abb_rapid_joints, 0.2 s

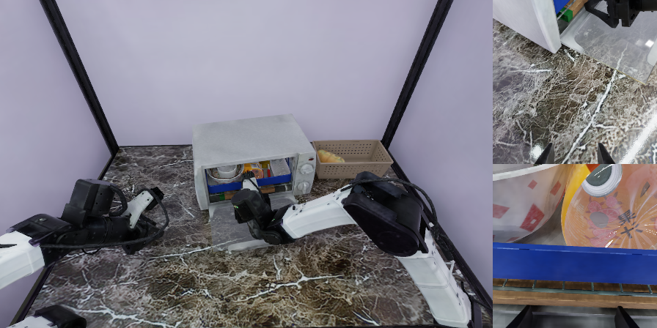R joints 60 132 82 16 43 23, 395 15 50, 90 15 -41, 17 -98 2, 63. L joints -23 52 34 -29 15 17, 232 253 127, 50 -50 -71, -71 -70 0, 34. Camera -159 22 684, 75 0 -66, -2 -100 -2
T_ROB_R: MoveAbsJ [60.0,132.5,81.8,16.4,43.1,22.5], vmax, fine, tool0;
T_ROB_R: g_MoveTo 62.7;
T_ROB_L: MoveAbsJ [-23.0,52.0,33.7,-28.5,15.4,17.0], vmax, fine, tool0;
T_ROB_L: g_MoveTo 33.7;

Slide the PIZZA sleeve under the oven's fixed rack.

T_ROB_R: MoveAbsJ [61.1,129.2,79.5,16.0,44.9,23.8], vmax, fine, tool0;
T_ROB_R: g_MoveTo 63.6;
T_ROB_L: MoveAbsJ [-30.3,55.9,35.5,-24.2,3.1,9.8], vmax, fine, tool0;
T_ROB_L: g_MoveTo 0.0;
